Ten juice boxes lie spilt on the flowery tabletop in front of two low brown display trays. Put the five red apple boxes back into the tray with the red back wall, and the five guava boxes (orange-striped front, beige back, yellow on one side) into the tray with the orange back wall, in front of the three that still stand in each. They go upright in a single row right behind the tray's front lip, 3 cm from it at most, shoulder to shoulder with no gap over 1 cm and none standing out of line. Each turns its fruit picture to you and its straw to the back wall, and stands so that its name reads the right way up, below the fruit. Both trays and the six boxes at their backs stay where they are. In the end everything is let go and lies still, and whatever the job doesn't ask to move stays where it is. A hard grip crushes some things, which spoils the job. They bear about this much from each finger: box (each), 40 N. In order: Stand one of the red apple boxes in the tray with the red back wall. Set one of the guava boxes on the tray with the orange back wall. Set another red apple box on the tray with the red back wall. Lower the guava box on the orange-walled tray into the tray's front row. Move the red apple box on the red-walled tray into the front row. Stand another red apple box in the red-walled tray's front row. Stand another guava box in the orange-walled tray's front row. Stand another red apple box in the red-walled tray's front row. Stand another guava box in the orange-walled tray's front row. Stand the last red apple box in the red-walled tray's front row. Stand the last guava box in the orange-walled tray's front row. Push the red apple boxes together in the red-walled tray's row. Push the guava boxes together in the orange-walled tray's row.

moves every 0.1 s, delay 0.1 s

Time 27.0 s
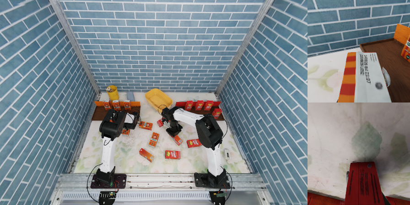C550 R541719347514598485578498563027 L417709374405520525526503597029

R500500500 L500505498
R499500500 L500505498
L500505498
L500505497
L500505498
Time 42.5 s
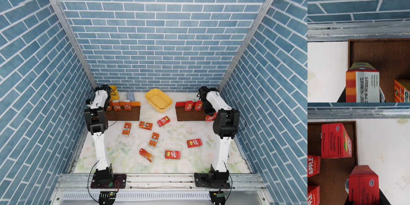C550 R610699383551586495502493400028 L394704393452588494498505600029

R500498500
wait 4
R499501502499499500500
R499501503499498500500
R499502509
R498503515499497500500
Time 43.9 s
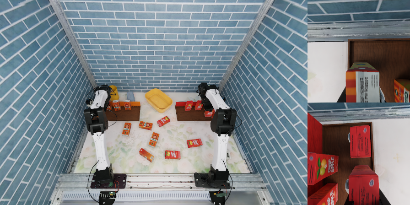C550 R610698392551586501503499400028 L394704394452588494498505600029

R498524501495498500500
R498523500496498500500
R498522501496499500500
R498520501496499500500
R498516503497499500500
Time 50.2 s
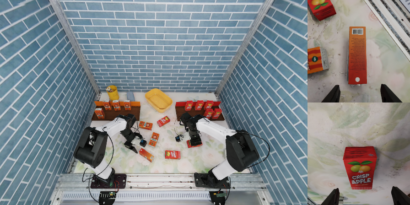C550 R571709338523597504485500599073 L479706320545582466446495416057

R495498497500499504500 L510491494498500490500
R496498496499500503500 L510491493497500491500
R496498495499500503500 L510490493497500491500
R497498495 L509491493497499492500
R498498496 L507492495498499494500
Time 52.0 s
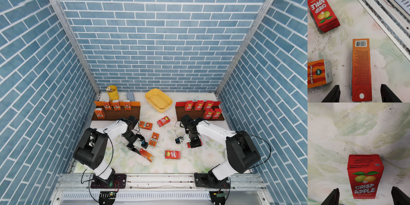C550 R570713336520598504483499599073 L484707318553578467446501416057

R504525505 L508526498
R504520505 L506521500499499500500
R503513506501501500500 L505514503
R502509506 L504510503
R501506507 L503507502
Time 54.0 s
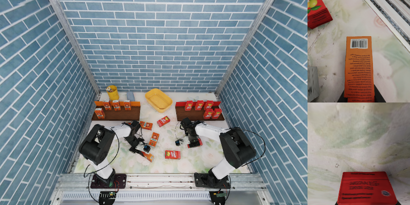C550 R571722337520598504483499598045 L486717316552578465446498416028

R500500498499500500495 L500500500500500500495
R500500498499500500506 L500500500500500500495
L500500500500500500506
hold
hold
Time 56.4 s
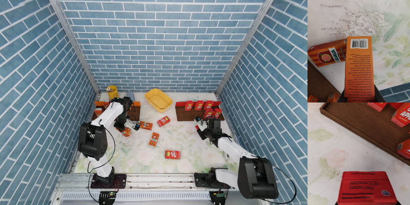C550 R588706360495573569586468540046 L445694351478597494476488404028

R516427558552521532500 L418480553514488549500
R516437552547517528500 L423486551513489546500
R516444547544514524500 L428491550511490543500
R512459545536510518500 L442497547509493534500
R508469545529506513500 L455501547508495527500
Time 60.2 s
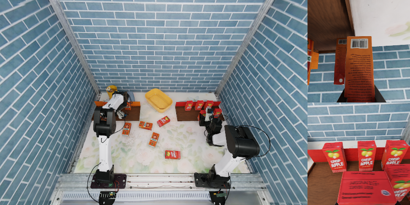C550 R596699387500523597600497500046 L411697384422563499499498400029

R499505530504499499500 L496521532500498500500
R499510523503500500500 L497532522
R499517514 L498535510496499500500
R497522504499500500500 L497530499495499500500
R497522501 L497526499496499500500
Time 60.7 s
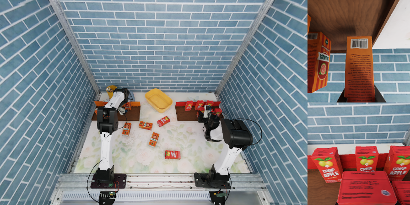C550 R597703396500521598600496501046 L411700393423563501499501400029

R498512501 L497524500497499500500
R498508501 L497523500497499500500
R498505501 L497522500497499500500
R498506501 L497520500497499500500
R498506500 L497520500497499500500
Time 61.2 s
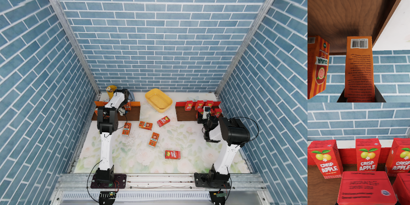C550 R596706396500522598600496501046 L411701392423563500499500400029

R499507500 L497520500497499500500
R498507500 L497518500497499500500
R499508500 L498512500
R499507500 L499505500
R499503500
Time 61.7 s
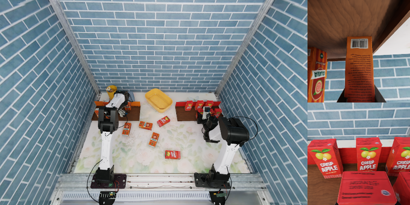C550 R596707396500522598600496501046 L410707392422563498500497400029

hold
hold
hold
hold
R500501500499500500514 L500499500500500500522
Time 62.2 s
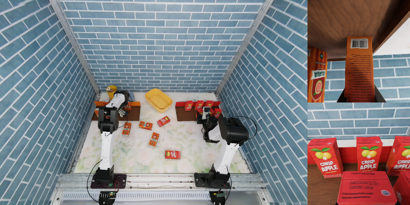C550 R596707396500522598600496501046 L410707392422563498500497400029

R500501500499500500513 L500499500500500500522
R500502500499500500508 L500499500500500500514
R500505498
R500506498497499501500
R500506497497500501500
R500505496 L501498499
R501504496 L502498498
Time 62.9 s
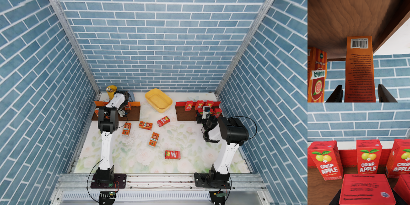C550 R596706396500520598600496501058 L410707392422563498500497400050

R501501492 L504496497499499500500
R502499488 L506494496
R503496478497499500500 L509490495498499500500
R504492472497499500500 L513489494
R503501456490498500500 L517487493498498500500
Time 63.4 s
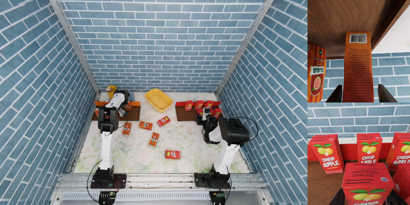C550 R596707392500524597600496501058 L410704392422563497502497400050

R503514444483498500500 L523486492498498500500
R490516439478493499500 L530485494504495498500
R478514441475488498500 L534484494509492496500
R469511447473483495511 L536486477512485489500
R465517448470481494511 L537487461514479483500
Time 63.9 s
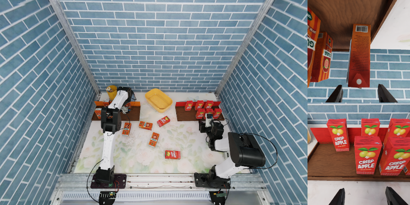C550 R595705375497536593600495505058 L417697392422563499505504400050

R460527445465479491512 L536488450515473478500
R460529444463478489506 L537479450520469476500
R460523442463477486500 L537479457523465476519
R461518440463476483500 L537487461521463476519
R460515437463474478500 L536497467518460477516
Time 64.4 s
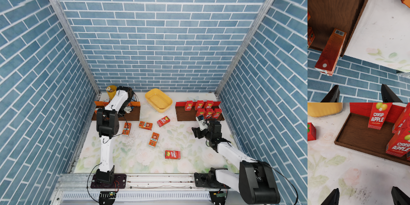C550 R577703359480565573593488536073 L429692377441580491540519410063

R460513435463472475500 L536503471516459477507
R461512433464470472500 L536507478514457478500
R464513433465469469500 L536507483513457478500
R467512433467468466500 L536511493511457479500
R469508435469467464500 L534515499509457480500
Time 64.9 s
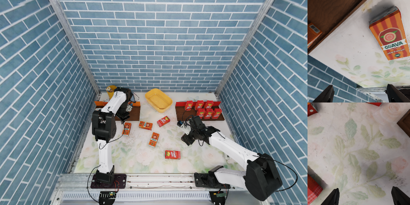C550 R553703341479592534563486576073 L439695368467593482580518443074

R468505440474467463500 L530519506507460483500
R467502445477466464500 L528525509504464485500
R467505455483471469500 L524530510501471487500
R469508464487475475500 L520534510499477489500
R491511474491485480500 L514530504498485492500
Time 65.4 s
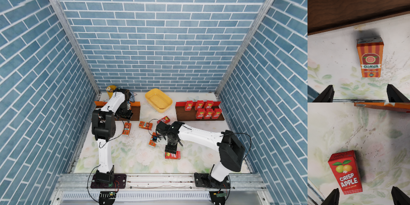C550 R530705325503600507520493598073 L446700370488597481598508479074

R510512481493492484500 L510523499498490495500
R521507488494497488500 L508514497498494496500
R521503492495499490500 L507509499499496497500
R519503493495499491500 L506507499499498497500
R519503493495500492500 L506506499499498497500
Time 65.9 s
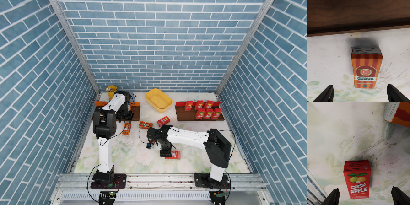C550 R523709320513599504505496600073 L448707371494597478600504491074

R518503493496500492500 L506506498499498497500
R518502493496500492500 L506506498498499497500
R516502493496500493500 L505505498498499498500
R513502495497500494500 L503504499
R508501497498500496500 L502501499
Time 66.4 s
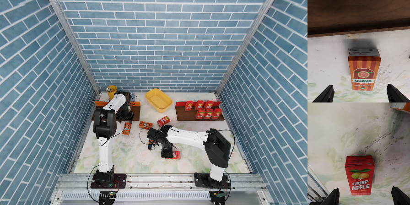C550 R526709318518598501504498600073 L449709371496597477600502493074

R504500499
hold
hold
hold
hold
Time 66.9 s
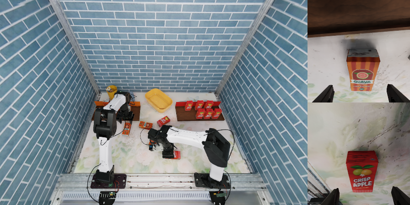C550 R528709318521598499504500600073 L450709371497597477600501493074

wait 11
R497504502501500503500 L501503502502501499500
R495507503502499505500 L503506505504501499500
R498516501502499504500 L504514502504502499500
R503522498 L504517502504502499500
R506525497500500501500 L503520499503502499500
R506526498 L503518500503501499500
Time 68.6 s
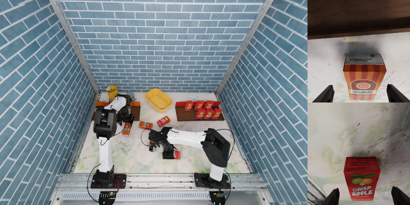C550 R529714318520598500504499600073 L449716368497597475600501493074

R504522499500500500500 L503514502503501499500
R504519498 L503511503503501500500
R502514499 L503506504503501500500
R503510498 L503505503
R502506498 L502502503
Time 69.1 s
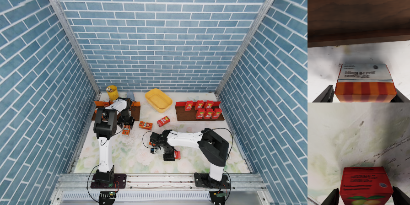C550 R530720317520598500504499600073 L449721367497597476600501493074

R503505498 L502501503
R503504498499500499495 L502500502501501499495
R503504498499500498495 L502500502501501499495
R503504498499500498491 L502500501501501499491
R503503498499500499491 L501500501501501500491
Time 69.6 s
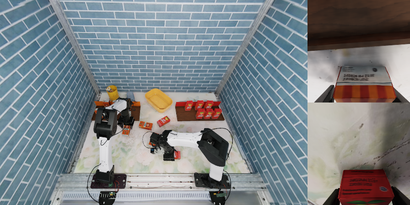C550 R530721317519598501504499600069 L450721368497597476600501493070

R502501499500500499491 L501499501500501500491
R502501499500500500491 L501499501501501500491
R502501499500500500491 L501498501500501500491
R502500499500500500491 L500498501500501500491
R500499500500500500491 L500498501500500500491
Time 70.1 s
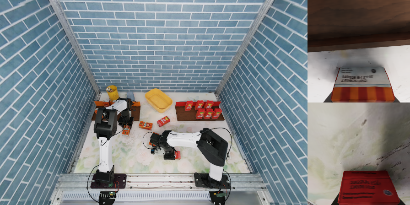C550 R531722317521598500504499600051 L450722368497597477600501492052

R499499500500500501491 L500498501500500500491
R499499500500500501491 L500498501500500500491
R499499500500500501491 L500499501500500500495
R499499500500500501495 L500499501500500500495
R499499500500500500495 L500499501500500500495
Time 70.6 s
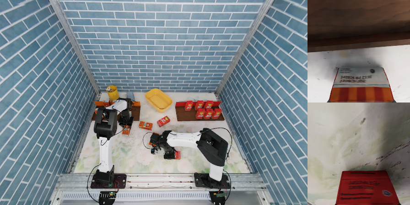C550 R531722317521598500504499600045 L450722368497597477600501492047

R499499500500500500495 L500499501500500500506
R499499500500500500506
hold
L499500498
L499500498
L499500498
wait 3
R502496498499500499500 L499498497
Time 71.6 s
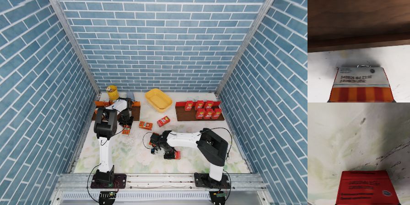C550 R531722317521598500504499600045 L450721368497597477600501492047

R505494497498500498500 L499496495498500500500
R499488500500501501500 L501492503502500500500
R492483504502501504500 L502488512506500499500
R493473520509509514500 L499477524518499497500
R498463534515516523500 L495467532528498495500
R514462549521526530500 L489459533539497493500
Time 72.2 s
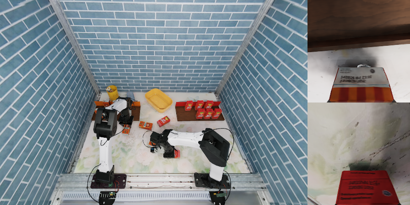C550 R530719318519598501505498600045 L450720369497598478600501491047

R526467556524531533500 L483455533546496492500
R531475560526534534500 L479459531549496492500
R529476563528535535500 L480462534552496492500
R525471567532534536500 L482463536553497493500
R523465572536534538500 L482459538555498495500
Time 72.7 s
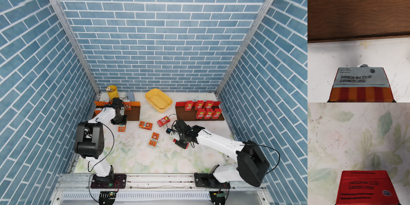C550 R547707337488594531552480583045 L442707370505596526600496497047

R525459573539533537500 L482453539556499497500
R527454574542532536500 L481448539557499498500
R528450571544530534500 L482444537557499500500
R530446568545529532500 L482441535557499502500
R529443563546526530500 L483440531554499503500
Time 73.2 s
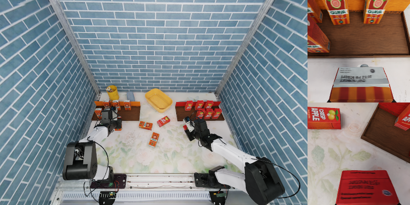C550 R564703357483570570588480542045 L434702372505573568600493499047

R529440559547524527500 L483438528553499504500
R527451553542521523500 L484444526547499505500
R528459548538519519500 L486453524542499506500
R522473545530515514500 L490470525532500505500
R517483542524512510500 L493482526524500504500
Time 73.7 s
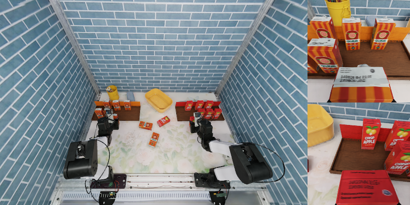C550 R575702373494542591599491511045 L429699377501545589600496501047

R510482536520508507500 L496481525520501503500
R506475533518506506500 L497478524518501502500
R504465526519504505500 L498468521519501502500
R503466519517504504500 L498462519519501502500
R503470512514503504500 L499463515517501502500
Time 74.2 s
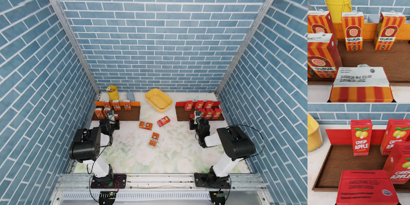C550 R578707382498536593600495504045 L428705381500542591600497501047

R503473511513503504500 L499465513516501502500
R503473510513503503500 L499466513516501502500
R503473510513503503500 L499467512516501502500
R503475509511502503500 L499468512515501502500
R502479508510502502500 L499473510513501502500
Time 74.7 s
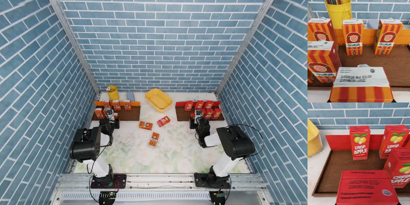C550 R579704383499532595600496502045 L428703382501537593600497501047

R501483506508501502500 L499478507510500501500
R500488504506500501500 L498484505508500501500
R499493502503500501500 L498489503505500501500
R499497501 L499493502504500501500
L499496501
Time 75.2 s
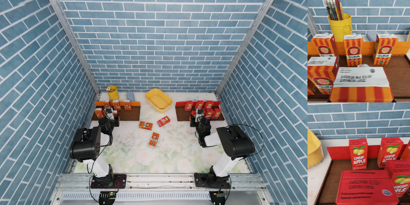C550 R579700385500525597600498501045 L428697384501529596600498500047

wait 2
L500502499
L500502499
L500502499
L500502499
L500502499
L500502499
L500502499
L500502499
L500502499
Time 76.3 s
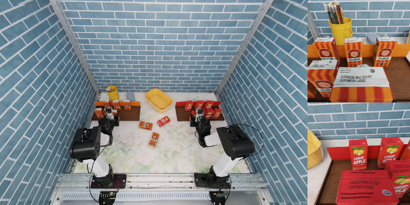C550 R579700385500525597600498500046 L427696385501527596600499500047

L500502499
L500502499
L500502499
L500502499
R501498503502500499500 L500500502501500500500
R501496506503499499500 L500498505503500500500
R501501512503499499500 L501503512
R502507518 L502505518503499500500
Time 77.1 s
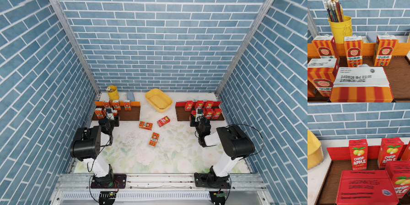C550 R579699386500525597600498500046 L427698385501528596600498500047

R502507525503499499500 L502499529505499501500
R501502530505499499500 L501490536508499501500
R499505523505498499500 L501493530508499501500
R499512514503498498500 L501502520505499500500
R499518504 L502509508
